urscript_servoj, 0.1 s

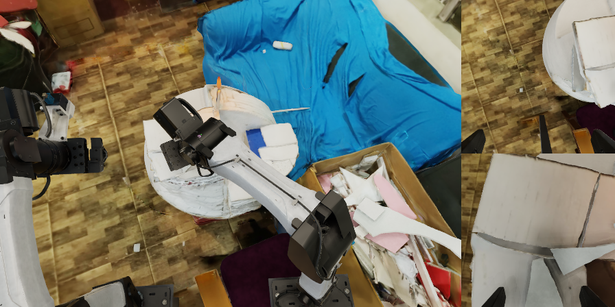R joints 43 104 96 -52 3 18, 340 74 380, 40 30 -87, 43 -90 -11, 66. L joints 13 78 97 -83 7 11, 283 274 488, 45 -1 -89, -1 -100 1, 95. Camera -10 -32 1044, 45 -1 -89, -5 -100 -1
servoj([0.7526, 1.8196, 1.6738, -0.9091, 0.0594, 0.3150]) # right
rq_move(76) # right
servoj([0.2217, 1.3672, 1.6924, -1.4433, 0.1169, 0.2006]) # left
rq_move(0) # left

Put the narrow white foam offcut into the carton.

servoj([0.7533, 1.8291, 1.5944, -0.8269, 0.0569, 0.3174]) # right
rq_move(80) # right
